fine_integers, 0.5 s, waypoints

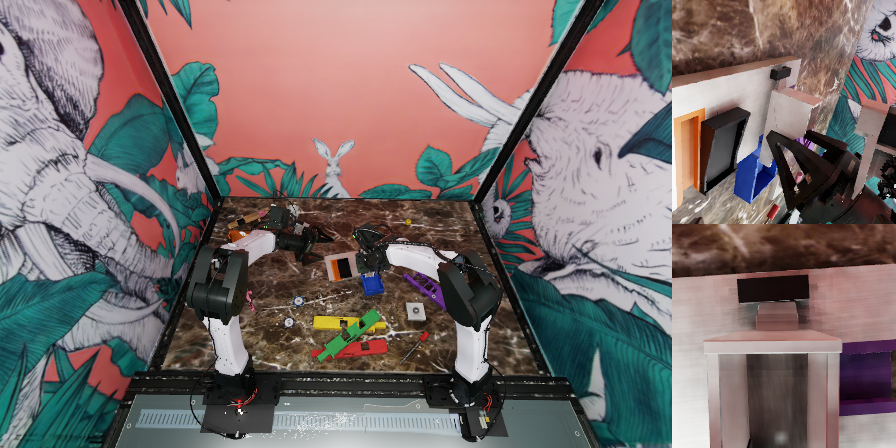R 378 -64 41, 38 4 -93, 15 -99 1, 30. L 397 89 119, 18 -85 -50, 29 -44 85, 78. Camera -129 56 874, 64 -1 -77, 1 -100 1
37815,-6357,4125,-30593,-2298,-6017,2998,39674,8946,11860,20475,4133,51,7808

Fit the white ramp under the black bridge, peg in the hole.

38284,-6017,4115,-30539,-2283,-6094,1570,39672,8954,11883,20472,4142,46,7914
